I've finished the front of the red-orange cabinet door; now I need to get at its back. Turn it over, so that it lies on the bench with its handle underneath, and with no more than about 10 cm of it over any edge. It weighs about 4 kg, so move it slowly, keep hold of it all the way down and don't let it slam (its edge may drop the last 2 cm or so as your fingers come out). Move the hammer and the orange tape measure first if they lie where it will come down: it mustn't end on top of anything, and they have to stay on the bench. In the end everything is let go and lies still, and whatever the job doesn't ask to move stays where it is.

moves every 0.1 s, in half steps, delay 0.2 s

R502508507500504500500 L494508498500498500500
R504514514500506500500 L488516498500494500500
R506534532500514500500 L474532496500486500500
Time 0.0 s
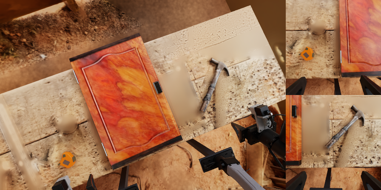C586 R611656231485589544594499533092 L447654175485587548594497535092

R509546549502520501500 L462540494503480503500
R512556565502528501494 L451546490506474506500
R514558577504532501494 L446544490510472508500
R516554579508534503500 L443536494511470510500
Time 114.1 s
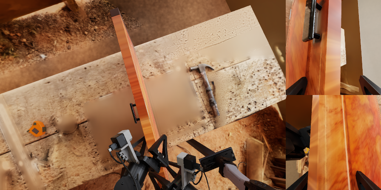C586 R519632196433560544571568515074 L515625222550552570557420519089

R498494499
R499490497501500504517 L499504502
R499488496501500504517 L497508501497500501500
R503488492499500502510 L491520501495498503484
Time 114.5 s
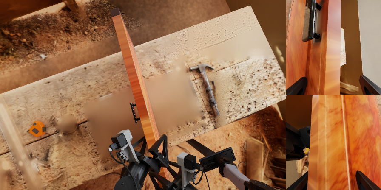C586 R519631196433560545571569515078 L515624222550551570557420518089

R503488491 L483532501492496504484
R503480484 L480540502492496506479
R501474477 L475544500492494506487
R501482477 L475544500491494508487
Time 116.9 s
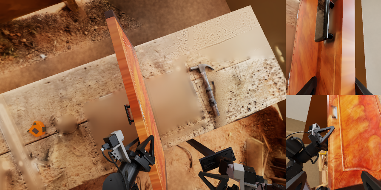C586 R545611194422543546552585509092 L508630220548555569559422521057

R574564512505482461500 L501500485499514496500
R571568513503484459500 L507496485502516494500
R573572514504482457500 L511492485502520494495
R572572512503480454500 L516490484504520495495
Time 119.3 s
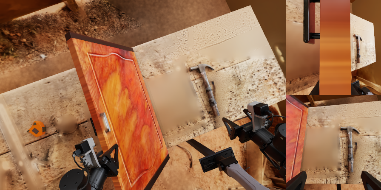C586 R596646238475578557595507532092 L480644210534573559578443526029

R514528496496498488500 L544392508549522481490
R511524491494498492500 L543388510550522483490
R508518488496498494500 L539386509551522486490
R506520487495498496500 L541384510553522486490
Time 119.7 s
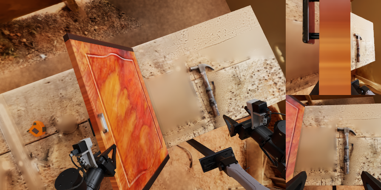C586 R597647240478578559594502533092 L478645209536573558577442526029

R507520485493500496500 L541382510553522488490
R505520485492500497500 L541380510554520489490
R505514485494500498500 L542380512554520489490
R505510485 L542380512554520491490
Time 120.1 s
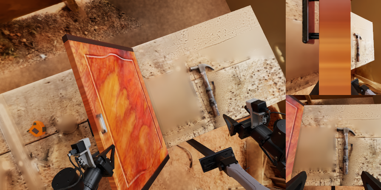C586 R598648241479578558594501534092 L477646209537573558577441526029

R504504487 L544378513554520491490
R504498487 L547376512554520491490
R504496489 L547376512554520491490
R503498491 L546378513554520491490
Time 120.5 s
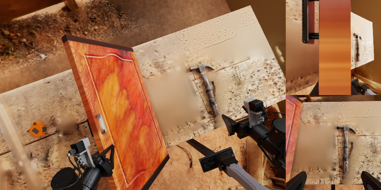C586 R598650240479580557594501534092 L477646209537573558576441526029

R502504494 L546378513554520491490
R499504496 L544380513554520491490
R499504497 L544380513554520491490
L544382513554520491490
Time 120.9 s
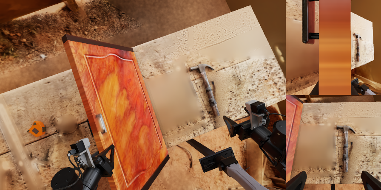C586 R598649239479579557594500533092 L477646209537573558576441526029

L542384512552520490490
L540386513552520490490
L538388513552520490490
L538388513552520490490
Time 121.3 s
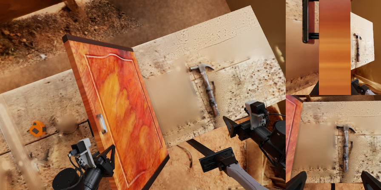C586 R598649239479580557594501533092 L477646209536573558577441526029

L538388513552520490490
L538388513550520489490
L535390514550520489490
L535390514550520489490
L535390514550520489490
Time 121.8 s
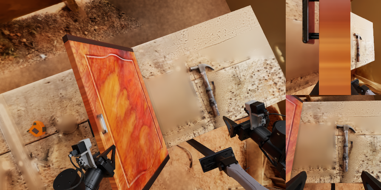C586 R598650239479580557594501533092 L478646208536573558577442526029

L535390514550520489490
L535390514550520489490
L533390513550520489490
L533390513550520489490
L533392513550520489490
L533392513550520489490
L533392513550520489490
L533392513550520489490
L500500500500500500490
hold
L512498502
L512496502
L509498503
L505500504
L503500503
L503500503
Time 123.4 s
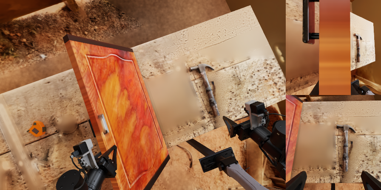C586 R598650239479580557594501533092 L479645208535573558577442526029

L501500503
L497498503503502497490
L489496501508502496490
L481494500512500496490
L467492497517500493490
L457488496523500493490
L446484497528500492490
L439478500534498494490
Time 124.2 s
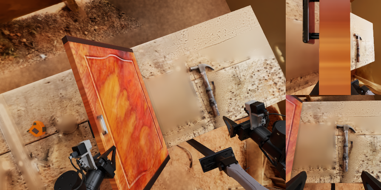C586 R598650239479580557594501533092 L477646207536572559576441526029

L438478502534498494490
L437480506536498493490
L438482509537498491490
L437486511537500489490
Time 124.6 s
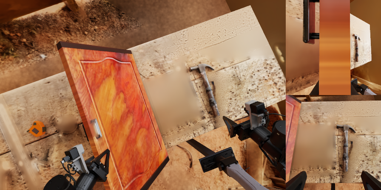C586 R598650239479580557594501533092 L472649204539569561573437526029

L441488514536500487490
L441492512534500486490
L446496511533500484490
L448500510532502479490
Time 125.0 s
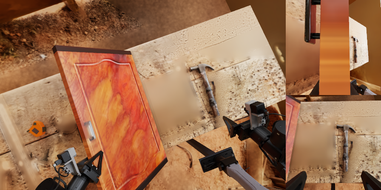C586 R598650239479580557594501533092 L465653201541564565569432523029

L449504508533502477490
L451504509533502477490
L450506511534502475490
L450506511534502474490
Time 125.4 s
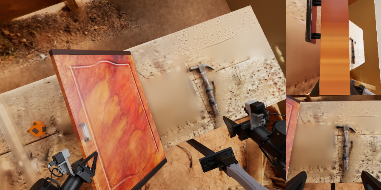C586 R598650239479580557594501533092 L459658199545559568564426522029

L449512513532502475490
L447518514532502475490
L446524516529502476490
L443534519529502476490
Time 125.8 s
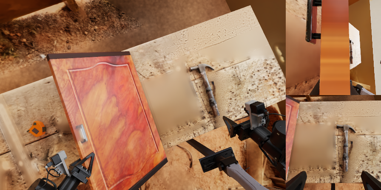C586 R598650239479580557594501533092 L455662197547554570559422521029

L440542520527502475490
L438552521527502477490
L435560523525502477490
L435568523524502479490
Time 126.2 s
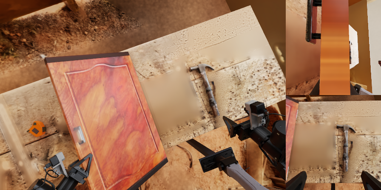C586 R598650239479580557594501533092 L453666195549551571555419520029

L435576523522502480490
L435584523521502482490
L435592523518500483490
L438600521518500485490
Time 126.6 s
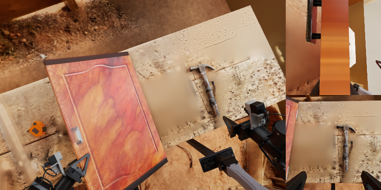C586 R598650239479580557594501533092 L449671194552546572550415519029

L440604520515500486490
L444610517513500485490
L447612514513502487490
L453614509510502489490
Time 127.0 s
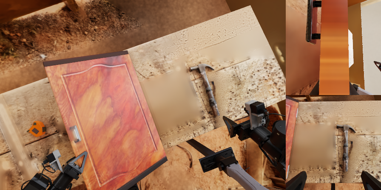C586 R598650239479580557594501533092 L445677195554542573545412517029

L458614507508502490490
L465614503506502489490
L470616501505502491490
L473618497503502491490
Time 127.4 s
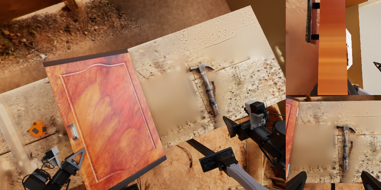C586 R598650239479580557594501533092 L441684196555538575542410515030

L476620496503502492490
L479622495502502494490
L479622493
L482622492
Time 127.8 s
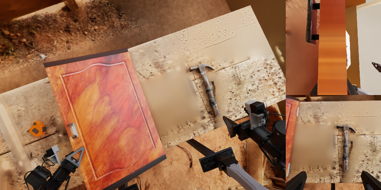C586 R598650239479580557594501533092 L439689196556534575538408513030

L482624492497504501504
L482628490497504503500
L481634487496504505508
L484636486496506507500
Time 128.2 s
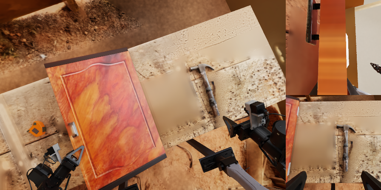C586 R598650239479580557594501533092 L438692197557531576535407513030

L487638483494506506514
L492630480494506504500
L499618477495504496500
L515594475500504481492
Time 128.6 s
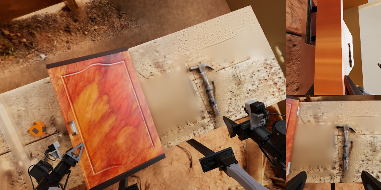C586 R598650239479580557594501533092 L433703198555538575542411514042

L521578475503502473500
L523576476503502472500
L521580475503502473507
L521582475502502475500
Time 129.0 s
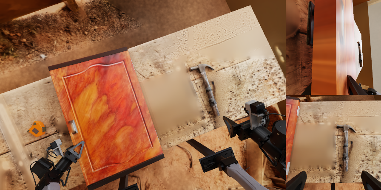C586 R598650239479580557594501533092 L431711198553543573548414516046

L521582475501502477500
L523574476501502479500
L523576476501502479500
L522578473500502481500
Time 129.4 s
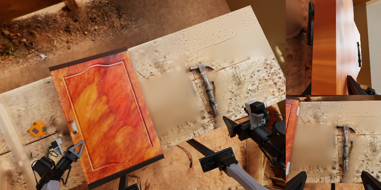C586 R598650239479580557594501533092 L430714198554541573546413515046

L520582473498502480500
L520582473498502480500
L522578473498502482500
L522574473498502482500
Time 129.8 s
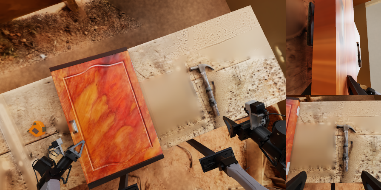C586 R598650239479580557594501533092 L430716198554540574545412515046

L522570473497504484500
L523568474497504484500
L522568473497504484500
L523566474497504484500
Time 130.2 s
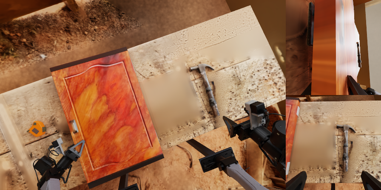C586 R598650239479580557594501533092 L430717198555540574544412515046

L523566474497504484500
L523560474496504486500
L525550477496504488500
L527538477496504492500
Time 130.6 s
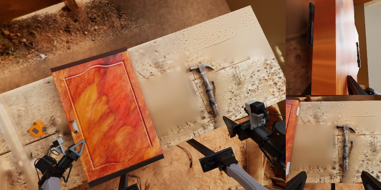C586 R598650239479580557594501533092 L430719197555538574542411514046

L526528479496504494500
L524524479493504496500
L523524480493504496500
L525524481493504496500
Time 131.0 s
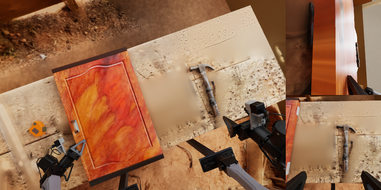C586 R598650239479580557594501533092 L430722197556535575540409513046

L525524481493504496500
L523524480493504496500
L524524479493504496500
L523524480493504496500
L523524480493504496500
L525524481493504496500
L523524480493504496500
L523524480493504496514
L523524480493504496513
L524526479487502489508
L525534475474498483500
L525534475476498483500
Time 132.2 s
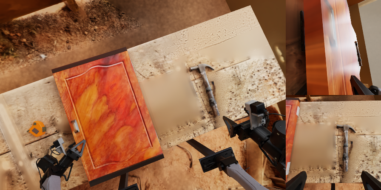C586 R598650239479580557594501533092 L429721198556532576545411504059

L525532475476498483500
L519532475476498483500
L515532475474498483500
L504530476474500483500
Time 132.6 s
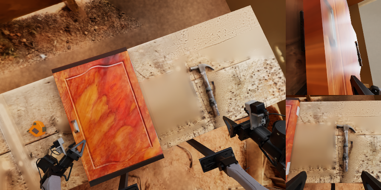C586 R598650239479580557594501533092 L429720198556532576546411504059

L492530474474498483500
L475526475477498482500
L458524475477496482500
L449518475473494480500
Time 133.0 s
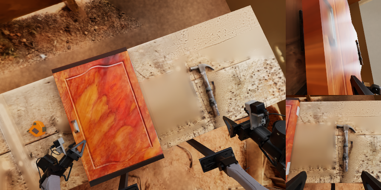C586 R598650239479580557594501533092 L429720198557533575547412503059

L463520473468496477500
L479510468462496475506
L484498465459496478506
L495476458455496483511
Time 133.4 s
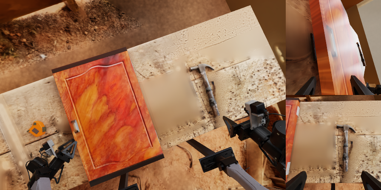C586 R598650239479580557594501533092 L418715198554532578553415498060

L500458456451494488508
L516432453451494496513
L522408453453494503509
L526410454453492503512
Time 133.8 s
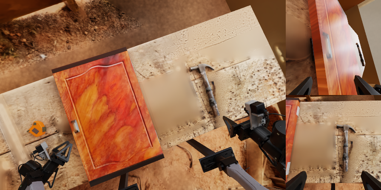C586 R598650239479580557594501533092 L415707197552536577555417501074

L530428455452490499508
L529466459451488490507
L524494461451488483500
L515516469454488480500
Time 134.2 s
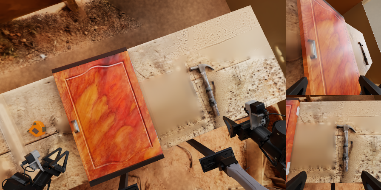C586 R598650239479580557594501533092 L417687194546544577567426502089

L511526472456488479500
L510528476458488480500
L510528476460490480500
L510526478462490481500
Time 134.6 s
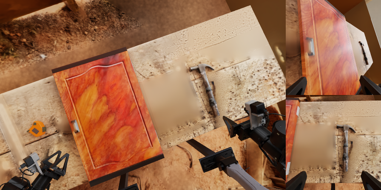C586 R598650239479580557594501533092 L419684192545547576568427506091

L510526478462490481500
L507526479466490482500
L506526483470492483500
L504524487477494488500
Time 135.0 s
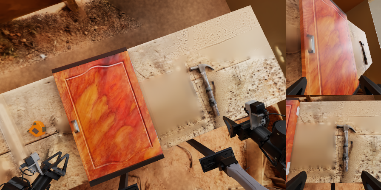C586 R598650239479580557594501533092 L419684191545550574566425510091

L501520492484496492500
L499518496489496494500
L498514499495498496500
L497510501
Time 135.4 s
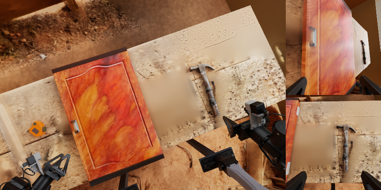C586 R598650239479580557594501533092 L420686189546555570562424519091

L497508501
L497508501
L499506502
hold
